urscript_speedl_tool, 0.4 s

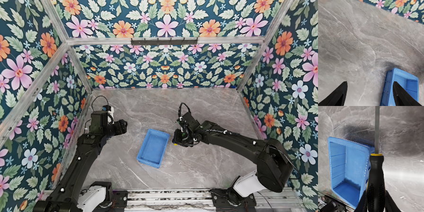R 85 770 379, -42 88 21, 89 45 -11, 24. L -209 694 437, 23 67 71, 94 -33 0, 68. Camera 876, -1 78 63, 100 1 0

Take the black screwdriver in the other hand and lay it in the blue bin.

speedl(in_tool([-0.081, -0.068, 0.044, 0.56, -0.03, 0.08]), a=5) # right
rq_move(255) # right
speedl(in_tool([-0.075, 0.092, -0.026, -0.30, -0.44, -0.20]), a=5) # left
rq_move(91) # left
